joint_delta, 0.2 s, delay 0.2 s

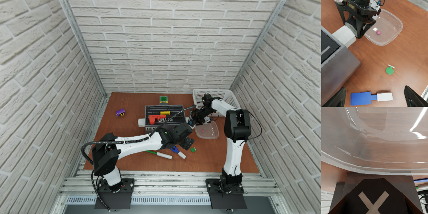R joints 5 123 95 -59 -34 96, 410 -176 72, -1 56 -83, -100 0 1, 69. L joints -65 94 71 -23 -12 -13, 224 -87 177, 48 -52 -71, -73 -68 1, 84. Camera -140 71 865, 65 -1 -76, 0 -100 2

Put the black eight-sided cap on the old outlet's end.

R494521521469483465484 L500500500500500500501
